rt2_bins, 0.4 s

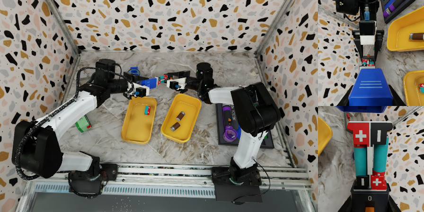R 419 -21 146, 43 86 -27, 63 -8 77, 44. L 325 85 224, 40 -81 -42, -64 8 -76, 44. Camera -136 0 842, 50 3 -87, 3 -100 -2

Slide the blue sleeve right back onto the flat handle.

0 128 128 128 128 128 128 174 128 128 127 128 128 128 174
